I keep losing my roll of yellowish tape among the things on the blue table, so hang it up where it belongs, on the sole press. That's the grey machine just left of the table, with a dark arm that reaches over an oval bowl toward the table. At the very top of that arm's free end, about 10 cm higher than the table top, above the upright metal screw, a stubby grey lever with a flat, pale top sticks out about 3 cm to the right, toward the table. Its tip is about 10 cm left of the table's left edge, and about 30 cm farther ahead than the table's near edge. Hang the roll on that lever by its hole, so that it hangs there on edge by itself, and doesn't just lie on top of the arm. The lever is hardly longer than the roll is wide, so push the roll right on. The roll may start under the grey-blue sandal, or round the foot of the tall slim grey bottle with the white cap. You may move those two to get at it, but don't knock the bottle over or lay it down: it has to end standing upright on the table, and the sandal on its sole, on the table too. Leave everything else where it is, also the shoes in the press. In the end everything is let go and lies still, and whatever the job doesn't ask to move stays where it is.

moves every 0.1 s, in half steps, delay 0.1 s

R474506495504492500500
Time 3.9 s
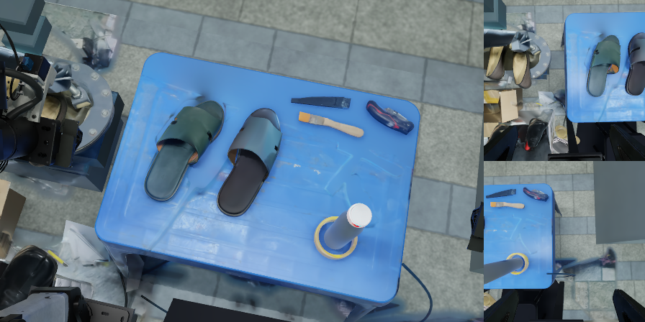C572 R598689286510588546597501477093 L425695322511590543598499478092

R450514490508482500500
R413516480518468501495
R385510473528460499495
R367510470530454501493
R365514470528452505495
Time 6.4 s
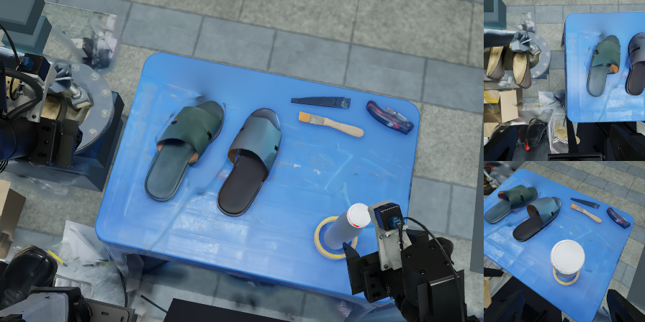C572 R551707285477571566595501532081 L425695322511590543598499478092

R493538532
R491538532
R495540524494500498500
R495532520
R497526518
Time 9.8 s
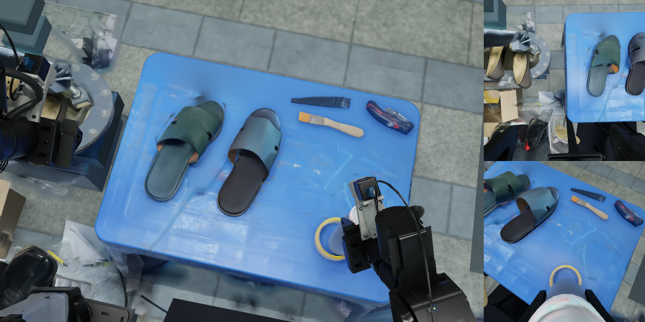C572 R549716295480576562595500531039 L425695322511590543598499478092

R536438580508510504490
R550470594504510502490
R550478600506510502490
R549474602508508502490
R547472602508508502490
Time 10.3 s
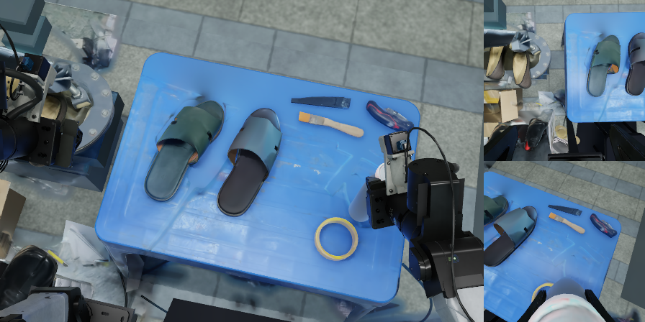C572 R560710311487576564598500520039 L425695322511590543598499478092

R549472604508508504490
R549474604508510504490
R549474604508510502490
R549474604508510502490
R536488582510508502490
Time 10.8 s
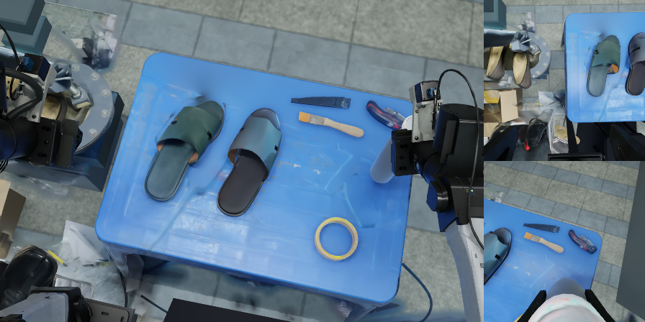C572 R572711332493576565599500510039 L425695322511590543598499478092

R523502559508504502490
R507516530506500502490
R499524520506500502490
R496528510
R494538500
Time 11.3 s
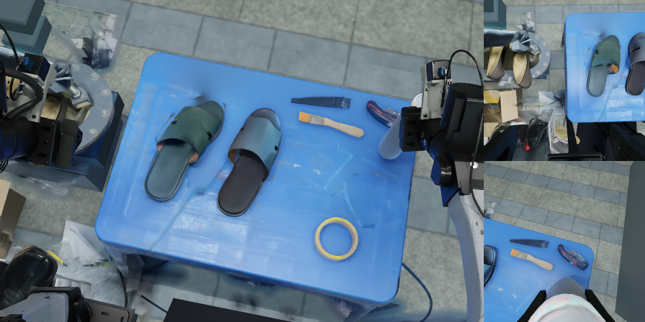C572 R577715341496573568600500506039 L425695322511590543598499478092

R494528500
R494524502
R494514502
R494506502
R494502502
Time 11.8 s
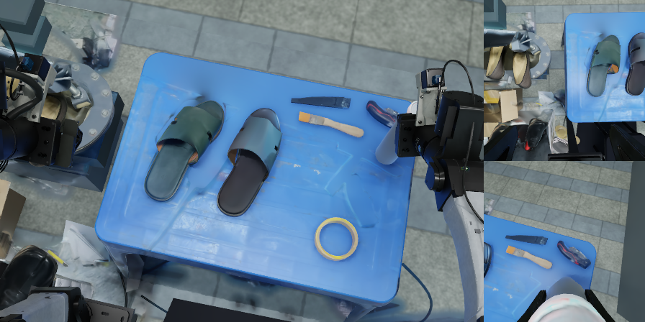C572 R577720341496573568600500506039 L425695322511590543598499478092

R494502502
R494502502
R494502502
R494502502
R496502502
R496502502
R496502502
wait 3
R500502500500500500540 L522514493502506498500
R500502500500500500540 L545528486502512498500
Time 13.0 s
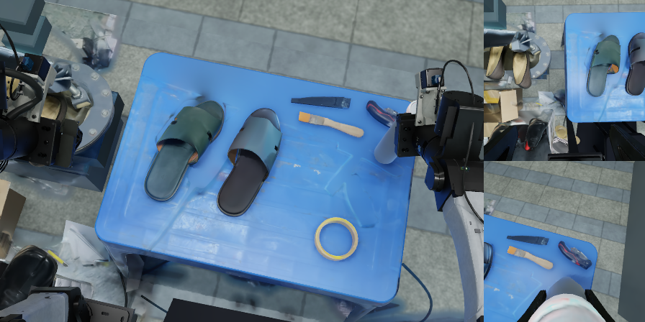C572 R577720341495573568600501507042 L425695322511590543598498478092

R500502500500500500533 L577546471506522496500
L596550462510526492500
L604554457510526492500
L604556457510524492500
R503482480 L604562459508524492500
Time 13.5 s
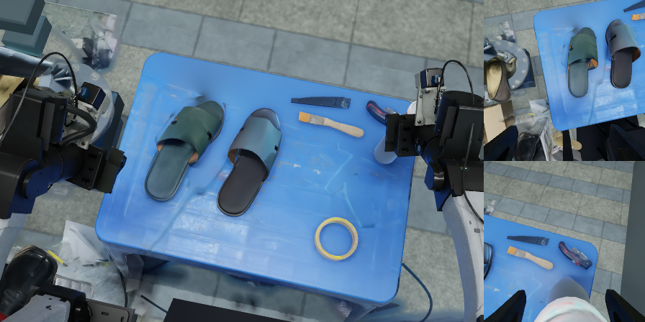C572 R577721341495573568600501507078 L443707316522587543591497459092

R504462462 L600564458506522492500
R505432436 L600564458506522492500
R506396422506500500500 L600562460506522492500
R525380423514502499500 L598562460508522492500
R543386432516504497500 L596562460508522494500
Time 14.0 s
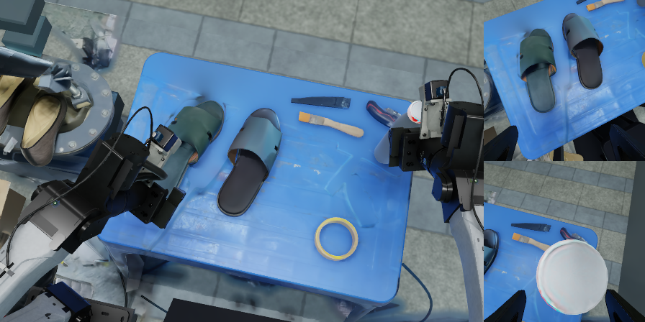C572 R578716331494577563600502506078 L468721308537583541579495439092

R543422424508508496500 L598568460506524496500
R530450411500510496500 L598572462506524496500
R521436431498508496500 L598574462506524496500
R526422451496506496500 L596574460506524498500
R525426483502504494500 L596574460506526498500
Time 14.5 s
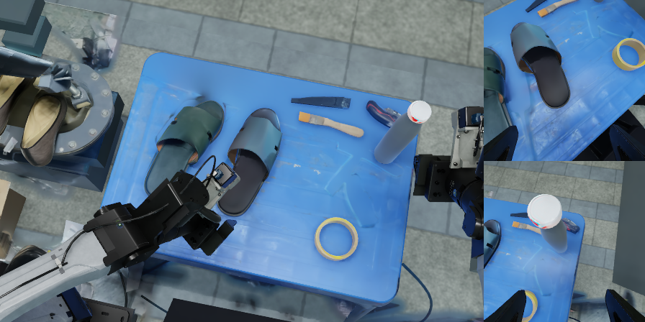C572 R584707315498580560600504499078 L491735301550578537564495424092

R516440503510500492500 L596574460506526498500
R506472502504498494500 L596574460506528498500
R504482498502498494500 L598574458508530498500
R504480498504498494500 L598574458508532498500
R504476500504498494500 L602572457510534498500
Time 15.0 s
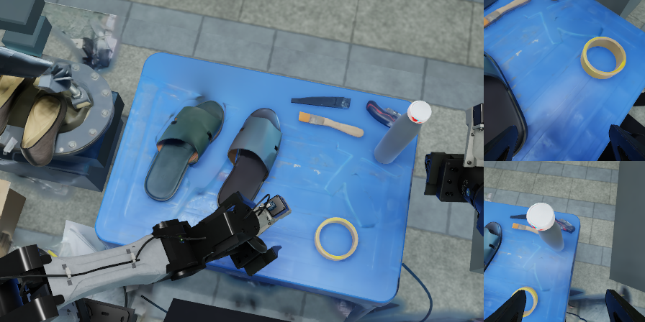C572 R586701315499580561600503497078 L513751293560574530549496413092

R504478498504500494500 L594554464510530496500
R504482500 L593530470510528492500
R504494498 L569498483508520490500
R504494498 L546482490506514492500
R502496498 L532474493504510492500
